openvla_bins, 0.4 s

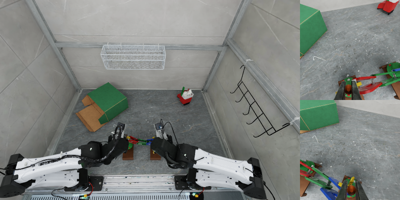R 38 199 721, -29 -23 93, 94 -25 23, 11. L -137 198 717, 25 -23 94, 95 24 -19, 11. Camera 876, 2 -65 -76

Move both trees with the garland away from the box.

128 134 133 127 130 127 0 127 133 134 127 126 129 0
